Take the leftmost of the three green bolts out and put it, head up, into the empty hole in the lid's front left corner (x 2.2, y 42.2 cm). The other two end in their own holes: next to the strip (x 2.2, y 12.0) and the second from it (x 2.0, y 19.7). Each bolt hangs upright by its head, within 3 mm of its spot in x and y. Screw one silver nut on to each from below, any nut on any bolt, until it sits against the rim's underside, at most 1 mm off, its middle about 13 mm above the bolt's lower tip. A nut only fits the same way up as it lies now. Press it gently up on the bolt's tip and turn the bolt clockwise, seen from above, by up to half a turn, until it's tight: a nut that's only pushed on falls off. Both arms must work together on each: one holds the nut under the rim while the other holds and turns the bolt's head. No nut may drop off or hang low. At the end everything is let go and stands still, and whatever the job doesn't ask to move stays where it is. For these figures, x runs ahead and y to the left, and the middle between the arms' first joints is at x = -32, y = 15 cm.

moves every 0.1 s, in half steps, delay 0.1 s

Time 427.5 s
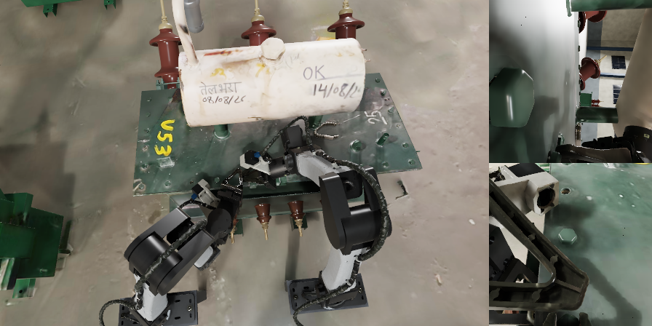C568 R492701322410543497500507600016 L491696323528519594506402518077

R498500515495554494490 L503482503506500495500
R498500515493556495490 L503482503506500495500
R498498515492556497490 L503482503506500495500
R501498516493558498490 L503482503506500495500
R501498516493558498490 L503482503506500495500
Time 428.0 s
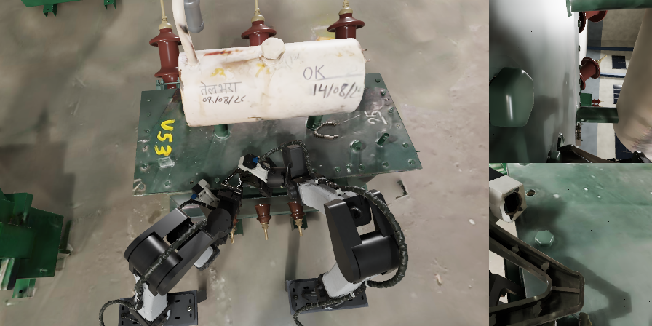C568 R492701322414546523529506596016 L491696323528519594506402518077

R501496516496558498490 L503482503506500495500
R502496517496558498490 L503482503506500495500
R504494516497558500490 L503484503506500495500
R504494516499544501490 L503484503506500495500
R505492514500530503490 L503484503506500495500
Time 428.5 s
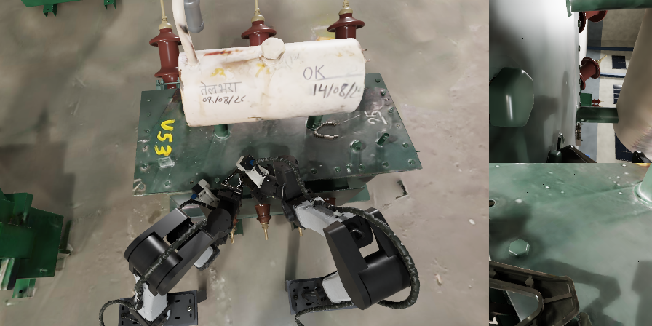C568 R492701323427549547557506582016 L491696323528519594506402518077

R505492514501518504490 L503484503506500495500
R504492510503512503490 L501484501506500495500
R500500500500500500490 L501484501506500495500
L501484501506500495500
L501486501506500495500
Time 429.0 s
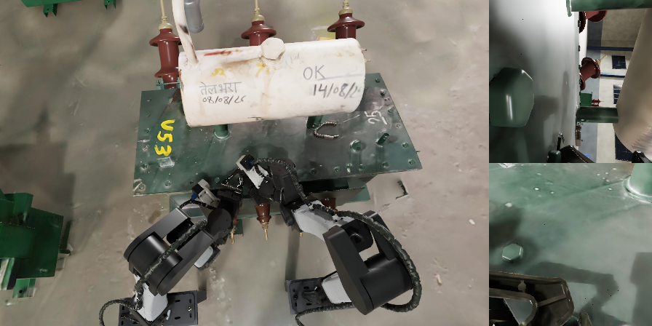C568 R493701323429550550561508578016 L491696323528519594506402518077

L501486501506500495500
L501486501506500495500
L501486501506500495500
L501486501506500495500
L501486501506500495500
L501486501506500495500
L501486501506500495500
L501486501506500495500
L501488501506500495500
R492466515512500508490 L501488501506500495500
R486432529526500514490 L501488501506500495500
R486436526523500514490 L501488501507500493500
R486436526523500514490 L501488501507500493500
R486436526523500514490 L501488501507500493500
R486436526523500514490 L501488501507500493500
R486438526523500514490 L501486501507500493500
R486436526523500514490 L501486501506500495500
R486438526522500512490 L500486500506500495500
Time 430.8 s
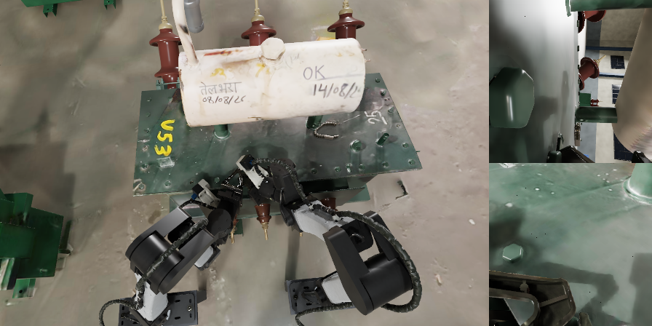C568 R493701323429550550561507579016 L491696323528518594505402518077

R486440523522500512490 L501486501506500495500
R486440523522500512490 L501484501506500495500
R486442523522500512490 L501484501506500495500
R488444525522500512490 L501484501506500495500
R488444525522500512490 L501482501506500495500
R488444525522500512490 L501482501506500495500
R486444523522498512490 L501482501506500495500
R486444523522498512490 L501482501506500495500
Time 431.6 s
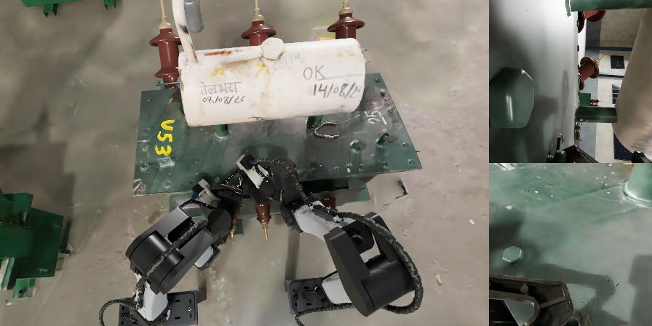C568 R493700323429549551562507579016 L491696323528518594505402518077

R488446522519498512490 L501480501506500495500
R486450521519498512490 L501480501506500495500
R486448521519498512490 L501480501506500495500
R485448519519498512490 L501480501506500495500
R485450519518498511490 L501480501506500495500
R486450521518498511490 L503478503506500495500
R486448521519498512490 L503478503506500495500
R486450521519498512490 L503478503504500496500
R486448521519498512490 L503478503504500496500
R486450521518498511490 L503478503504500496500
R490466512512498508490 L503478503504500496500
R493484504507498505490 L503478503504500496500
R493482504507498505490 L503480503506500495500
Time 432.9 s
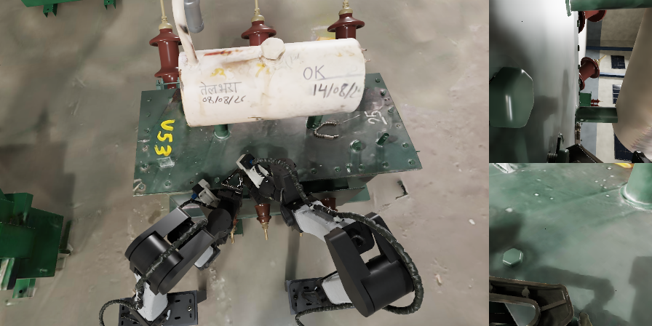C568 R493700323429549551562507579016 L491696323528519594506402518077

R493482507507498505490 L501480501506498495500
R494480508508500506514 L501480501507498493500
R492478510508500506510 L503480503507500493500
R492478510508500506508 L503482503507500493500
R491476508510498508500 L503482503507500493500
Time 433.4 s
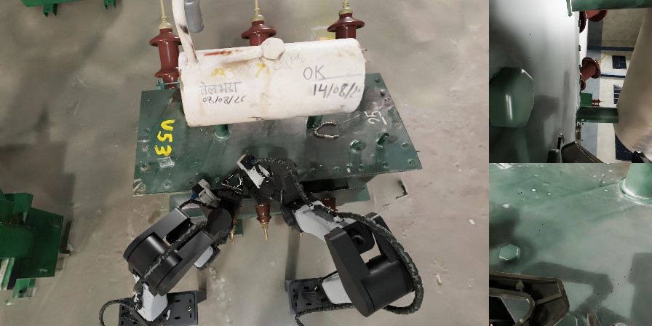C568 R493700323430550551562507578026 L491696323528519594506402519077

R490476509510498508500 L503482503507500493500
R490476507510498508500 L501482501507500493500
R490450512515498511500 L503482503507500493500
R491424517522498512500 L503482503507500493500
R514422501522498512500 L501482501507500493500
R536424486521496514500 L501482501507500496500
R539444462518488508500 L501482501507500496500
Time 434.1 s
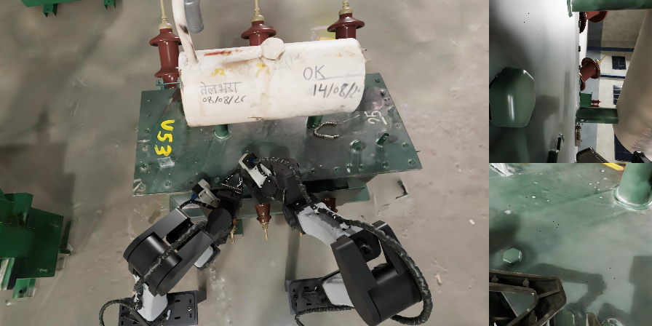C568 R495696323430547554563505577026 L491696323528519594505402519077

R535472449510482499500 L501484501507500496500
R517492450504478496500 L501484501507500496500
R506504456503482497500 L501484501507500496500
R502512460504488502500 L501484501507500496500
R500512465506492503500 L501484501507500496500
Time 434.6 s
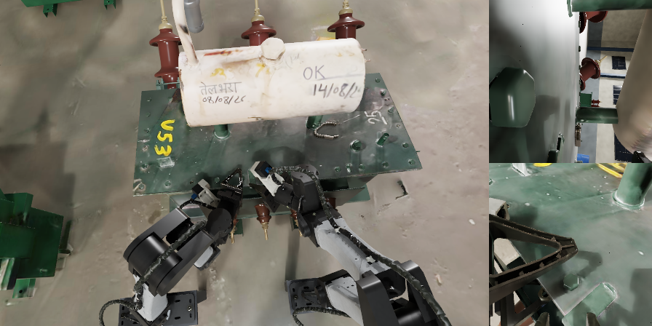C568 R502692315428547551559503581026 L491696323528519594505402519077

R498500474510494505500 L503486500507500496500
R493484490514494506500 L503486500507500496500
R493478495515494508500 L503486500507500496500
R492480497515494508500 L503486500507500496500
R492482494515494508500 L503486500507500496500
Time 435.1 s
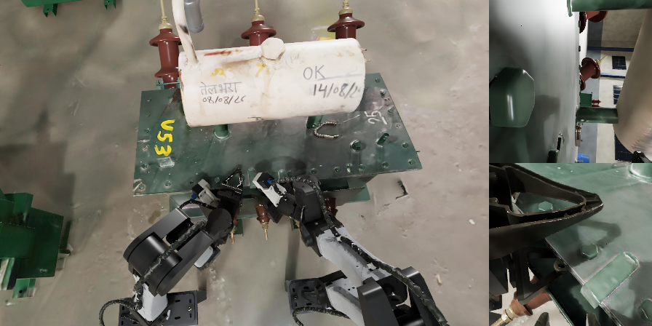C568 R504697309428549549559505581026 L491696323528519594505402519077

R492482494515494508500 L503486500507500493500
R490476498515494508500 L501486501507500493500
R490472504515494508500 L501484501507500493500
R488470508515494508500 L501484501507500493500
R487472506515494508500 L501484501507500493500
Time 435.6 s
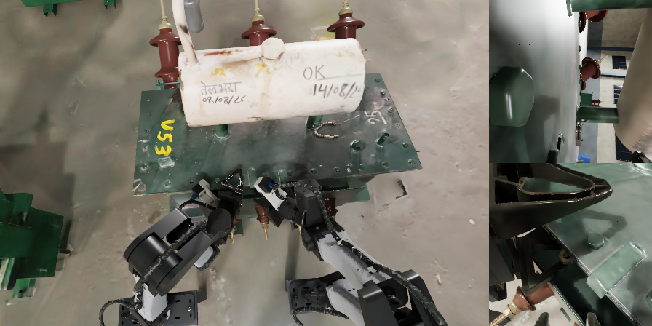C568 R504699307428549549559504581026 L491696323528519594506402518077

R487472506515494508500 L501484501507500493500
R487474506514494506500 L501484501507500493500
R488474505514494506500 L501484501507500493500
R488474505514494506500 L501484501507500493500
R488476505512494508500 L501484501507500493500
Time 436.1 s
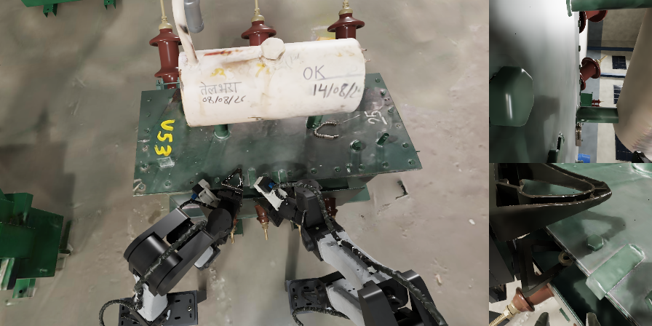C568 R504698308428549550559504581026 L491696323528519594506402518077

R488476505512494508500 L501484501507500493500
R488476505512494508500 L501482501506500495500
R488476505512496508500 L501482501506500495500
R488476505512496508500 L501482501506500495500
R488476505512496508500 L501482501506500495500
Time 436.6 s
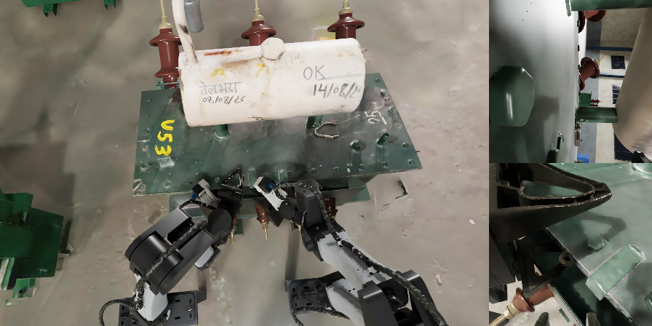C568 R504698308428549550558504581026 L491696323528519594505402518077

R490476507514494506500 L501482501506500495500
R490474507512494508500 L501482501506500495500
R488476505512494508500 L503480503506500495500
R488476505512496508500 L503480503506500495500
R488476505512496508500 L503480503506500495500
R490476507511496506500 L503480503506500495500
R488474508511496506500 L503480503506500495500
R488474508513496505500 L503480503506500495500
R488474508512496508500 L503480503506500495500
R488474508511496506500 L503480503506500495500
R488476508511496506500 L503480503506500495500
R488476508511496506500 L503480503506500495500
R480484510509500516474 L503480503506500495500
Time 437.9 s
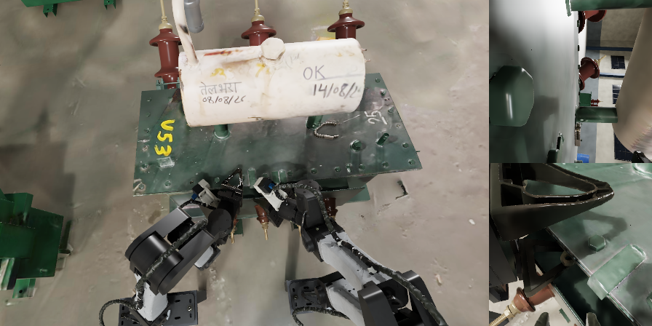C568 R504698307428548549558504581026 L491696323528519594505402518077

R472492514506502524474 L503480503506500495500
R468500515502504528491 L503480503506500495500
R472488517504502526500 L503480503506500495500
R472470520511502527500 L503480503506500495500
R472464520513502526500 L503480503506500495500
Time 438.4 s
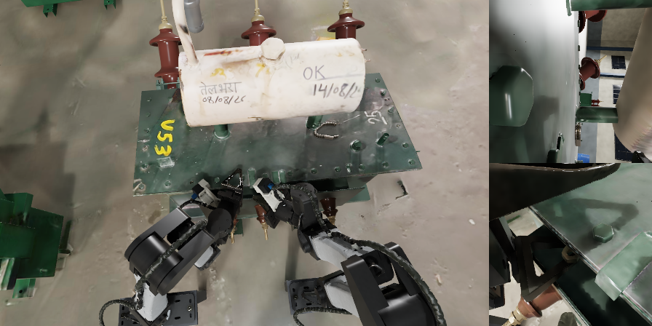C568 R502703308426546549561512579000 L491696323528519594506402518077

R471476513510500526500 L501482501506500495500
R473480511507500526500 L501482501506500495500
R474480513507502526500 L501482501506500495500
R474474513509500524500 L501482501506500495500
R477468510512500522500 L501484501506500495500
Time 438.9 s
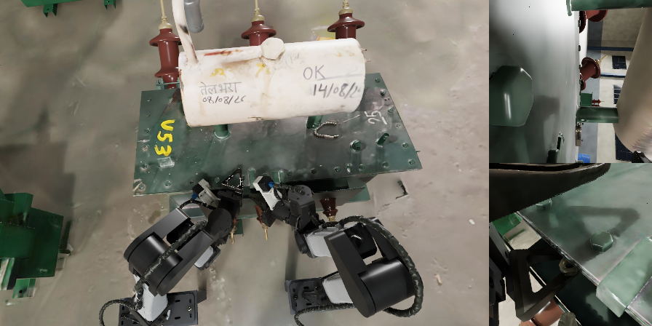C568 R499706309424541551562520576000 L491696323528519594506402518077

R483466511513498518500 L501484501506500495500
R485466508514498512500 L501484501506500495500
R488472505512496510500 L501484501506500495500
R490476504511496509500 L501486501507500493500
R490476504510496508500 L501486501507500493500
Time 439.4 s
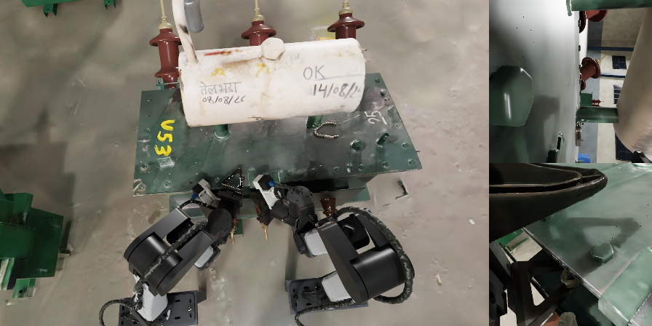C568 R498704310423536552562522575000 L491696323528519594506402518077

R490478501510496508500 L501486501507500493500
R490480501508496506500 L500486500507500493500
R490480501508496506500 L500486500507500493500
R490480501508496506500 L500486500507500493500
R490480501508496506500 L500488500507500493500
R490480501508496506500 L500488500507500493500
R491480502508496506500 L500488500507500493500
R493482501508498506500 L500488500507500493500
R496488501504498504500 L500488500507500493500
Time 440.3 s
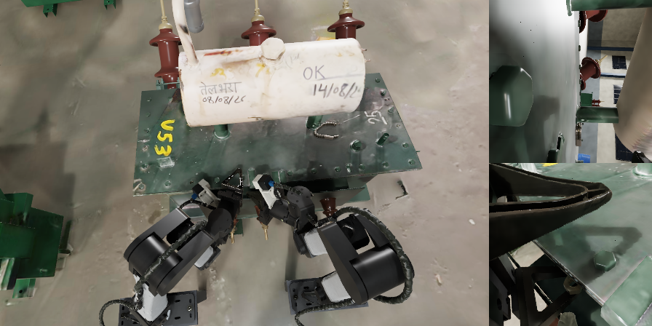C568 R497703310422534553561521577000 L491696323528519594506402518077

R497492500 L500488500507500493500
R497496500 L500488500507500493500
L500486500506500495500
L500486500506500495500
L500486500504500496500
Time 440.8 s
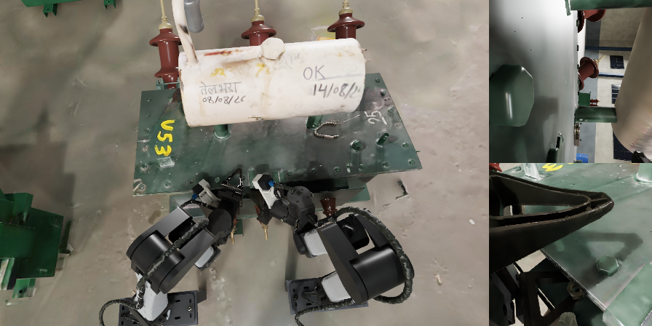C568 R497702310421533553560521577000 L491696323528518594505402517077

L500484500504500496500
L501484501504500496500
L501484501504500496500
L501482501504500496500
L501482501504500496500
L501482501504500496500
L501480501504500496500
L500480503504500496500
R491504502 L501478501506500495500
R486506505 L501476501506500495500
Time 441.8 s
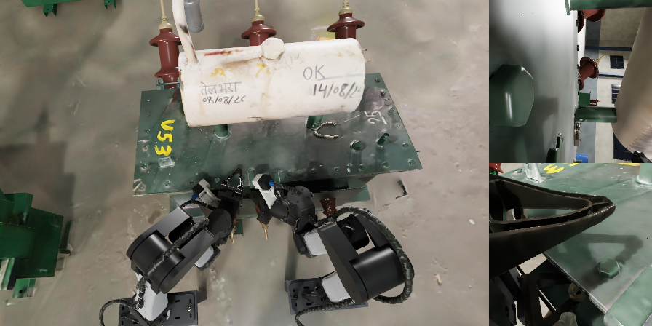C568 R496701310421532552560521577000 L491696323528518594505402517077

R483508508 L500474503507500493500
R487506512 L500474503507500493500
R489504518503506500500 L503474503507500493500
R489506518503506500500 L501474501507500493500
R489510518501506499500 L500474503507500493500
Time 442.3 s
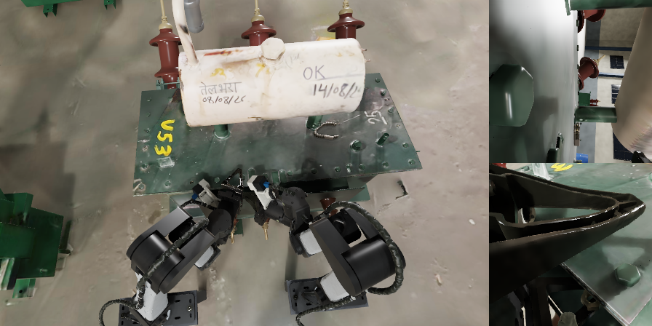C568 R493703310420532550558522579000 L491696323528518594505402517077

R494506517503506500500 L500474503507500493500
R498502515503506500500 L503474503507500493500
R502500514503506500500 L501474501507500493500
R501500513501506499500 L501474501507500493500
R502500511 L500474503507500493500
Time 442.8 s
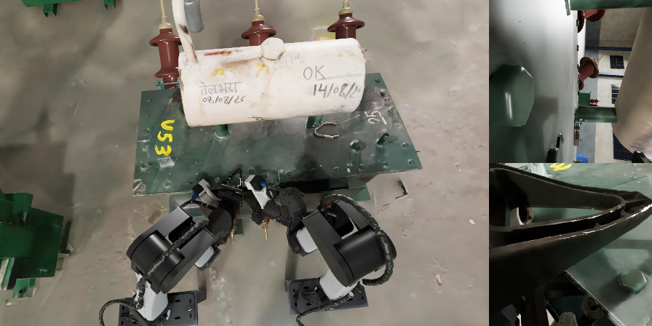C568 R491704310420531551558522578000 L491696323528518594505402517077

R502502511 L500474503507500493500
R504502510 L501474501507500493500
R504502510 L503474503507500493500
R504502510 L500474503507500493500
R504502510 L500474503507500493500
R504502510 L501474501507500493500
R504502510 L503474503507500493500
R504502510 L500474503507500493500
R504502510 L501474501507500493500
R504502510 L501474501507500493500
R504502510 L500474503507500493500
R502502509 L500474503507500493500
R503504506 L501474501507500493500
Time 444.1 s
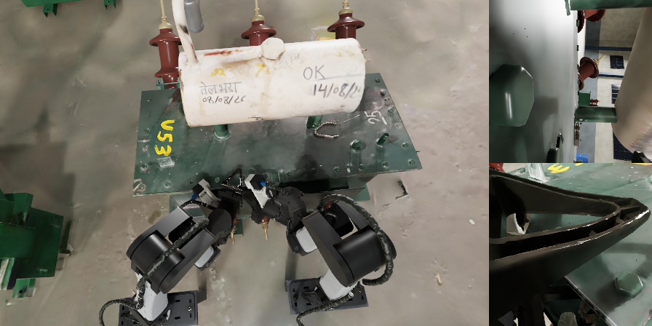C568 R491703311420531552559521578000 L491696323528518594505402517077

R503506503 L501474501507500493500
R503506500 L500474503507500493500
R503506500 L501474501507500493500
R503506500 L501474501507500493500
R503506500 L500474503507500493500
R503506500 L500474503507500493500
R503506500 L501474501507500493500
R501506499 L501474501507500493500
R499508501493506501500 L501474501507500493500
R497512503487514501500 L500474503507500493500
R496512501487512501500 L500474503507500493500
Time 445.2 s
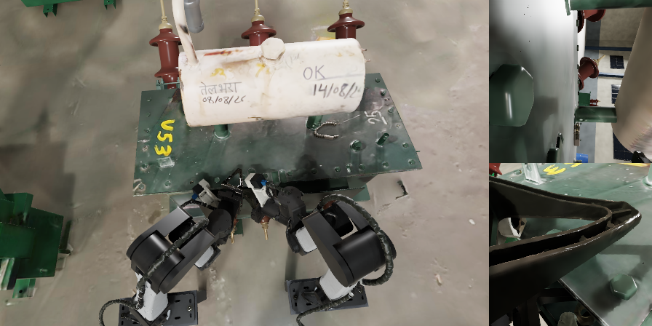C568 R491703312422531554561522576000 L491696323528518594505402517077

R499510501490510501500 L501474501507500493500
R503508503494506500500 L501474501507500493500
R503506503 L500474503507500493500
R500506500 L501474501507500493500
R501506499 L503474503507500493500
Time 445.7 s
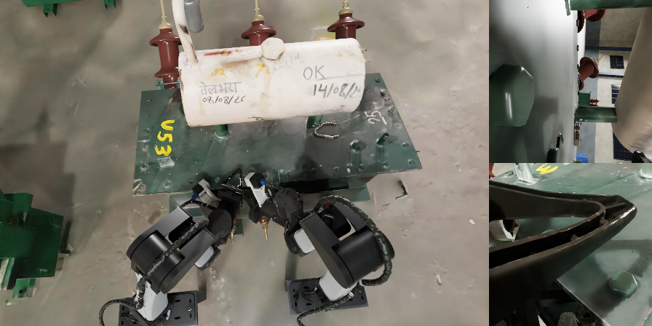C568 R491704312424533556564525573000 L491696323528518594505402517077

R501506499 L501474501507500493500
R501506499 L501474501507500493500
R501506499 L501474501507500493500
R501506499 L501474501507500493500
R501506499 L501474501507500493500
R501506499 L500474503507500493500
R500506500 L500474503507500493500
L501474501507500493500
L500474503507500493500
L501474501507500493500
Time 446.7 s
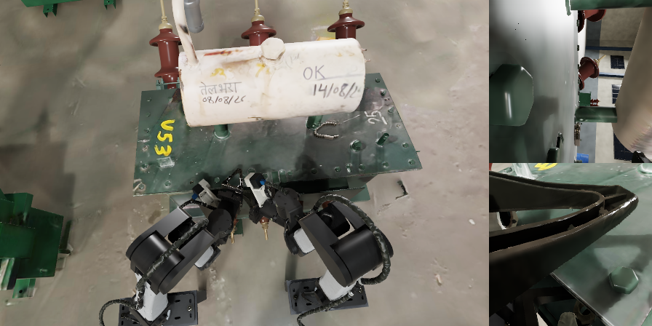C568 R491705312424534555564525573000 L491696323528518594505402518077

L500474503507500493500
R500496503 L500474503507500493500
R503496506 L500474503507500493500
R501492510501502501500 L500474503507500493500
R501488513504502502500 L501474501507500493500
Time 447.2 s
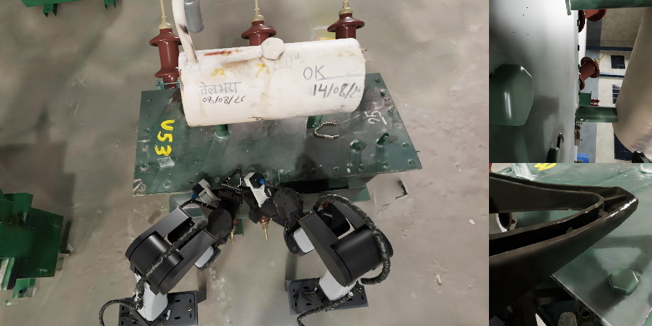C568 R491705312424534555564525573000 L491696323528519594505402518077

R498486515506502503500 L500474503507500493500
R498486518507504502500 L500474503507500493500
R496488520507504502500 L500474503507500493500
R496488522507504502500 L500474503509500492500
R495488524507504502500 L500474503509500492500
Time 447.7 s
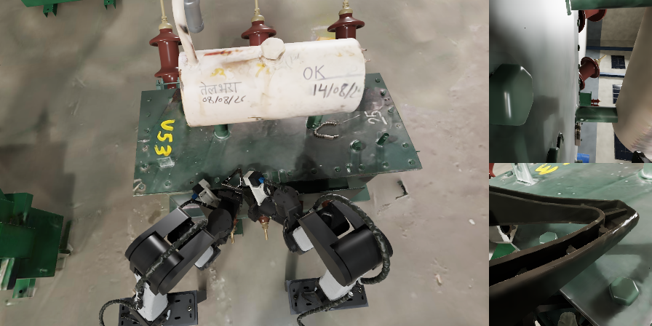C568 R490704313423533555563525573000 L491696323528519594506402518077

R497488524507506502500 L501474504509500492500
R499488523507506502500 L503474503509500492500
R503490521506506500500 L503474503509500492500
R506490519506508500500 L503474503509500492500
R506490519506508500500 L503474503509500492500
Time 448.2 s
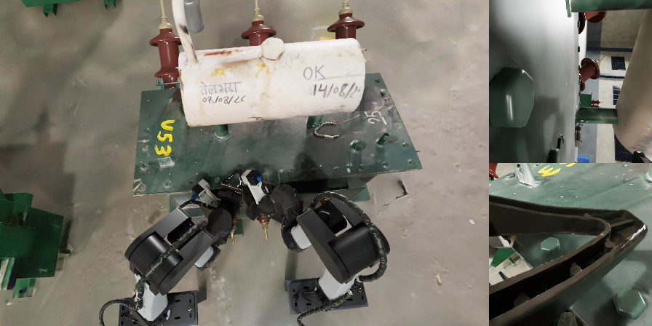C568 R489704314422532554562526574000 L491696323527519594506402518077

R508492517506508500500 L503474503509502492500
R506492519506508500500 L503474503509502492500
R508492517506508500500 L503474503509500492500
R508492517506508500500 L503474503509500492500
R508492517506508500500 L503474503509500492500
R508492517506508500500 L503474503509500492500
R508492517506508500500 L503474503509500492500
R508492517506508500500 L503474503509500492500
R508492517506508500500 L503474503509502492500
R511494501500504500500 L503474503509502492500
R516494485496502498500 L503474503509500492500
R518496484 L503474503509500492500
R528492480505494493500 L503474503509500492500
R528496472510486488500 L503474503509500492500
R526498466516478485500 L503474503509500492500
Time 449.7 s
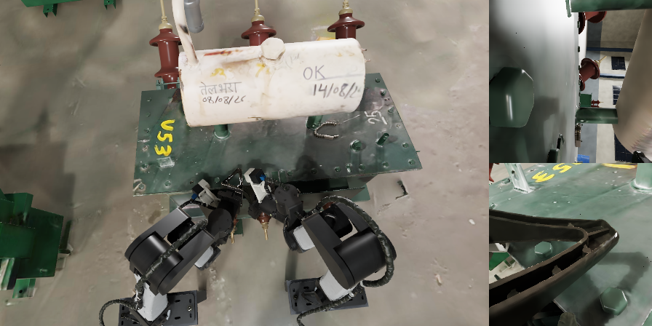C568 R492702315424532557565523573000 L491696323527519594506402518077

R513502464512478489500 L503474503509500492500
R506504459509476489500 L503474503509500492500
R503504456509474489500 L503474503509500492500
R508500455512474489500 L503474503509500492500
R509498457512474489500 L503474503509500492500
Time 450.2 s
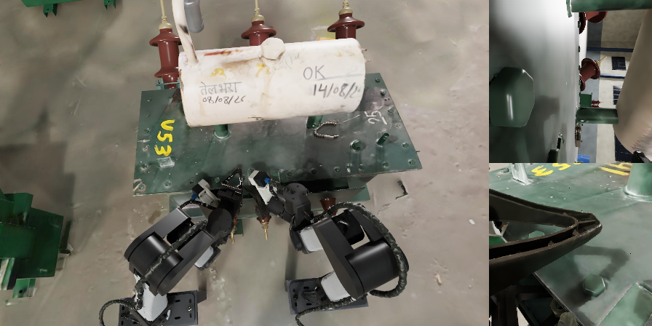C568 R496701315424532557563511577000 L491696323527519594505402518077

R508500455512472489500 L503474503510500493500
R502502458507474493500 L503474503510500493500
R496506457502478496500 L503474503510500493500
R492510459497482497500 L503474503510502493500
R492508461496484498500 L503474503510502493500
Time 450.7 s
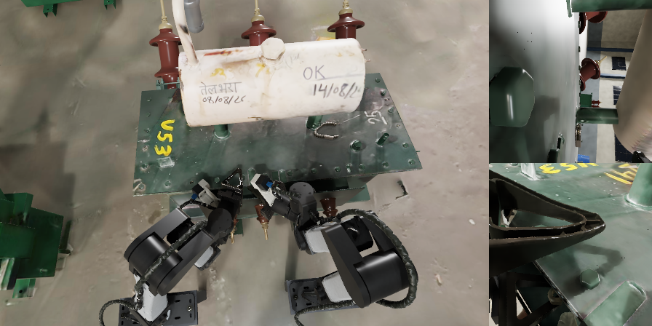C568 R498700314423532555558502581000 L491696323527519594505402518077

R492504464496484501500 L503474503510500493500
R492502464496486501500 L503474503510500493500
R492502464496486501500 L503474503510500493500
R493502466496486501500 L503474503510500493500
R493504466496486501500 L503474503510500493500
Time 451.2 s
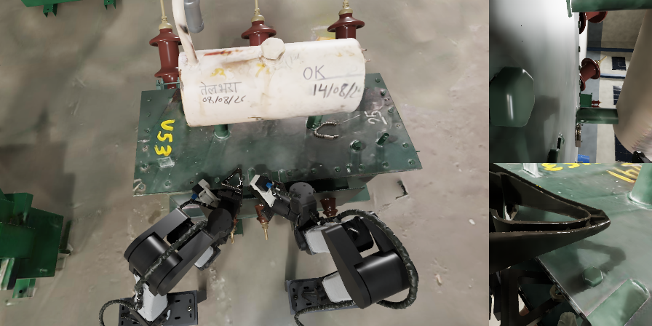C568 R498700313422532554557501582000 L491696323527519594505402518077

R493504466496486501500 L503474503510502493500
R493504466496486501500 L503474503510502493500
R493504466494486503500 L503474503510500493500
R492504467494486503500 L503474503510500493500
R492504467494486503500 L503474503510500493500
R492504467494488503500 L503474503510500493500
R494504467494488503500 L503474503510500493500
R493504469496488501500 L503474503510500493500
R492504467496488501500 L503474503510502493500
R493504469496488501500 L503474503509502492500
R494504467494488503500 L503474503510500493500
R494504467494488503500 L503474503510500493500
R493504469494488503500 L503474503510500493500
R493504469496488501500 L503474503510500493500
R493504469496488501500 L503474503510500493500
R493504469496488501500 L503474503510502493500
R493504469496488501500 L503474503509502492500
R487508468484494509500 L503474503510500493500
R483508472475502514500 L503474503510500493500
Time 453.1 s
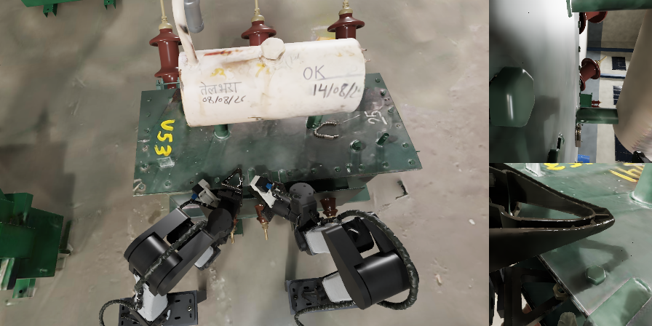C568 R498701312422533553557502582000 L491696323527519594505402518077

R482506481477504516500 L503474503510500493500
R483506491478508515500 L503474503510500493500
R486510499478512515500 L503474503510500493500
R484512501475516514500 L503474503510500493500
R484510501478516515500 L503474503510502493500
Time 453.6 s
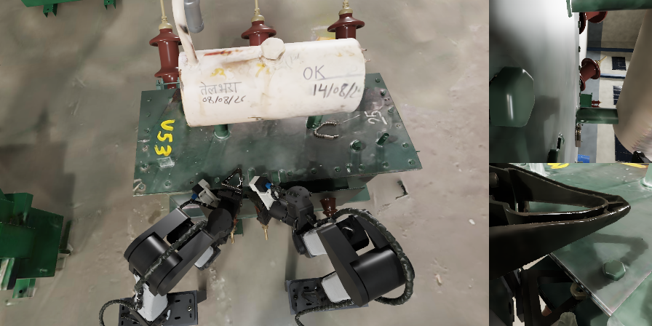C568 R496702310421533552559516579000 L491696323527519594505402518077

R490504504484512512500 L503474503509502492500
R496500504491508508500 L503474503509502492500
R499498501496504504500 L503474503510500493500
L503474503510500493500
L503474503510500493500
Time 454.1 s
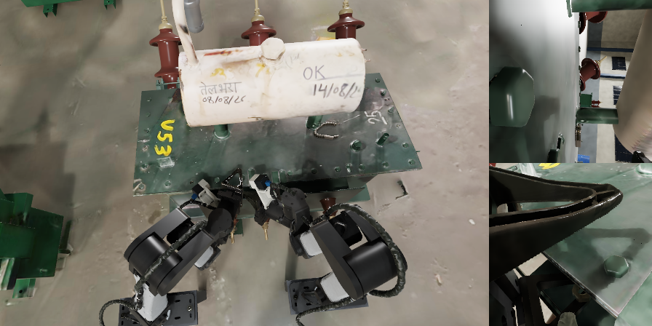C568 R494703310423534554562525574000 L491696323527519594505402518077

R496500498 L503474503510500493500
R496498498 L503474503510500493500
R496500498 L503474503509500492500
R496498498 L503474503509502492500
R496498498 L503474503509502492500
R496498498 L503474503509500492500
R496498498 L501474501509500492500
R496498498 L501474504509500492500
L503474503509500492500
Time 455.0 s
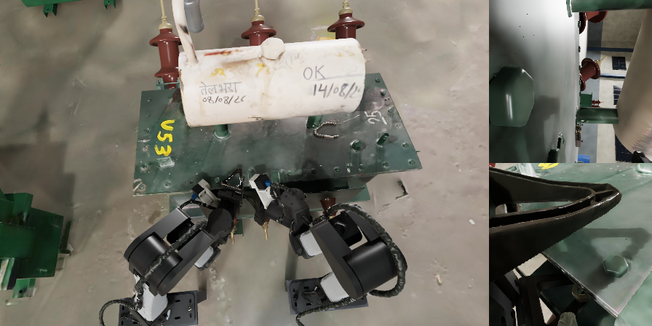C568 R494703310423534554563526574000 L491696323527519594506402518077

L503474503509500492500
L503474503509500492500
L503474503509500492500
R493500504 L503474503509500492500
R490502507 L503474503509500492500
R487504509 L503474503509500492500
R490508512 L503474503509500492500
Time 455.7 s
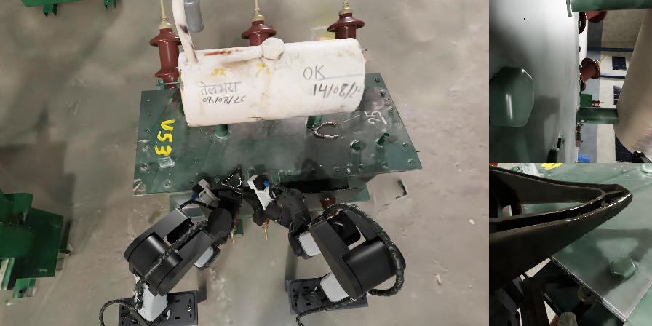C568 R493704310422534553562526574000 L491696323527519594506402518077

R492510512 L503474503509500492500
R495512513 L503474503509500492500
R497506511 L503474503509500492500
R497502508 L503474503509500492500
R498502504 L503474503510500491500
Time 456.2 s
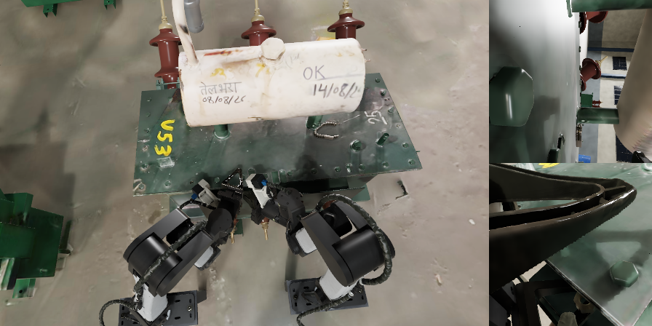C568 R492705311422534553562526574000 L491696323527520594506402519077

R498502504 L503474503510500491500
R498502504 L503474503510500491500
R500502503 L503474503510500491500
R500502503 L503474503510500491500
R500502503 L503474503510500491500
R498502504 L501474504510500491500
R498502504 L503474503510500491500
R500502503 L501474504510500491500
R500504503 L501474504510500491500
R500504503 L501474504510500491500
R500504503 L501474504510500491500
L501474504510500491500
L503474503510500491500
L503474503510500491500
L501474504510500491500
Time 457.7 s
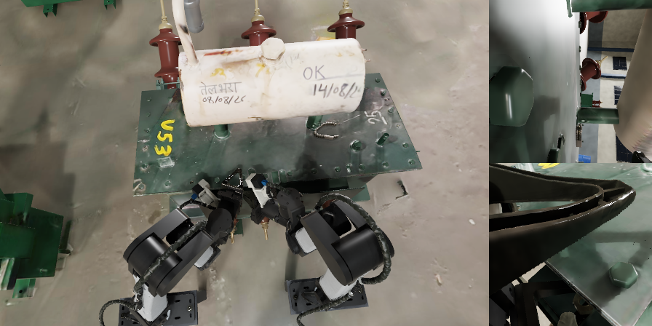C568 R492705311422533554562526574000 L491696323527520594506402519077

L503474503510500491500
L503474503510500491500
L501474504510500491500
L503474503510500491500
R498502504 L503474503510500491500
R497500508 L501474504510500491500
R497500511 L501474504510500491500
R498502510 L503474503510500491500
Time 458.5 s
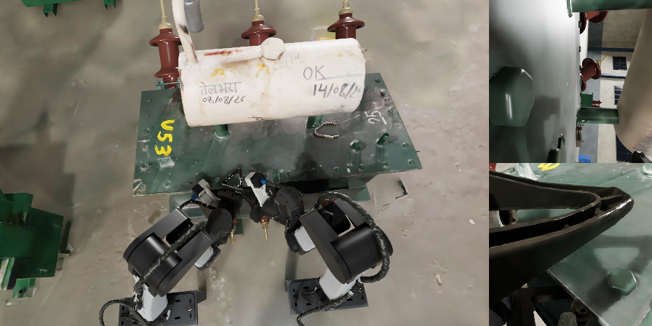C568 R491705313422533554562525574000 L491696323527520594506402519077

R498504510 L503474503510500491500
R498504510 L503474503510500491500
R498504513 L501474504510500491500
R498502515 L503474503510500491500
R501502518 L503474503510500491500
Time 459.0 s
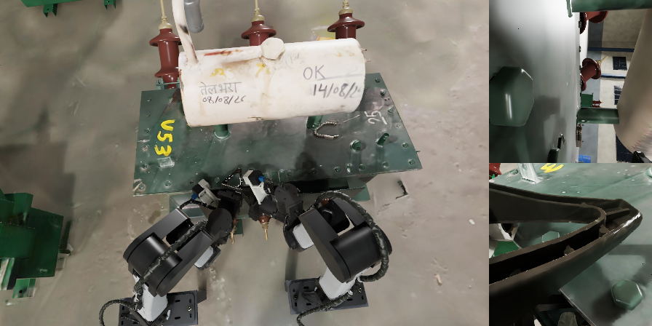C568 R490705313421533552560526575000 L491696323527520594506402519077

R502502520 L503472503510500491500
R505502520500506497500 L503474503510500491500
R508502517500508497500 L501474501510500491500
R509502516500508497500 L501474501510500491500
R511502517501508499500 L501474501510500491500
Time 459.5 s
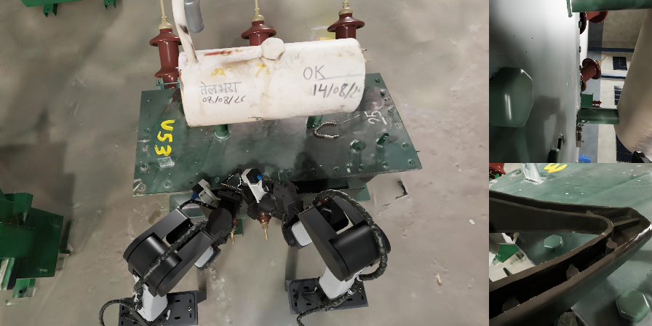C568 R488705314420533550558527576000 L491696323527520594506402519077

R509502516501508499500 L501474501510500491500
R509502516501508499500 L501474501510500491500
R512500516503510497500 L501474501510500491500
R512500516503510497500 L501472501510500491500
R512500516502510496500 L501472501510500491500
R512500516502510496500 L501472501510500491500
R512500516502510496500 L501472501510500491500
R512500516500510497500 L501472501510500491500
R512500516500510497500 L501472501510500491500
R512500516502510496500 L501472501510500491500
R512500516503510497500 L501472501510500491500
R512500516503510497500 L501472501510500491500
R512500516500510497500 L501472501510500491500
R512500516503510497500 L501472501510500491500
R511500515503510497500 L503472503510500491500
R512500516503510497500 L501472501510500491500
R512500516503510497500 L501472501510500491500
R512500516503510497500 L501472501510500491500
R512500516503510497500 L501472501510500491500
R512500516503510497500 L501472501510500491500
R511500515503508497500 L503472503510500491500
R511496501501508499500 L501472501512500492500
R512494489501508499500 L503472503512500492500
R514492479500508497500 L503472503512500492500
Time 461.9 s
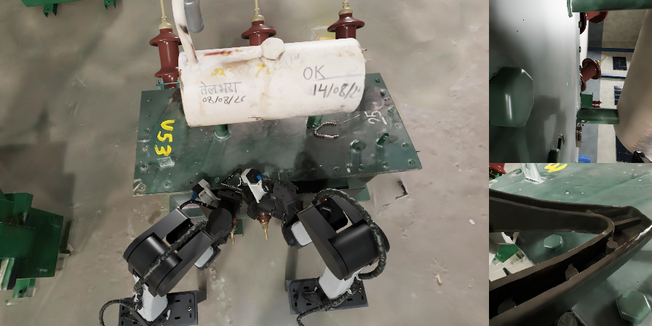C568 R488705314420533550559527576000 L491696323527520594506402519077

R512492481501506499500 L500472503512500492500
R510490478 L500472503512500492500
R505490473 L498472504512498492500
R504488469 L498472504512498492500
R500484465498492504500 L498472504512498492500
